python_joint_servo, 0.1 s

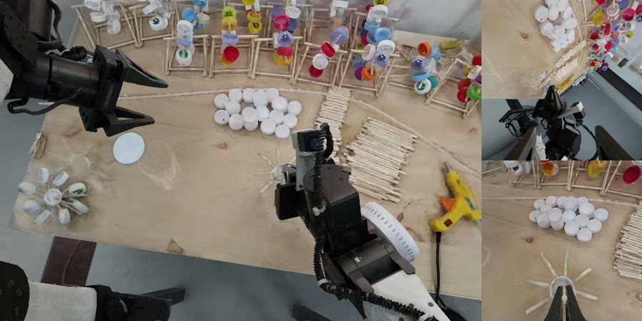R joints 32 69 30 0 3 14, 291 -55 102, 67 37 -64, 36 -92 -15, 3. L joints 12 95 88 -79 51 -42, 329 169 234, 21 -75 -63, 71 -33 62, 57. Camera 105 4 700, 31 4 -95, 14 -99 0
right.servo_j([0.564, 1.212, 0.516, -0.002, 0.046, 0.236])
right.gripper.move(0.003)
left.servo_j([0.216, 1.665, 1.544, -1.383, 0.885, -0.727])
left.gripper.move(0.057)

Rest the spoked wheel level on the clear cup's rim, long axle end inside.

right.servo_j([0.572, 1.144, 0.467, 0.255, -0.044, 0.644])
right.gripper.move(0.000)
left.servo_j([0.161, 1.663, 1.577, -1.425, 1.201, -0.475])
left.gripper.move(0.056)
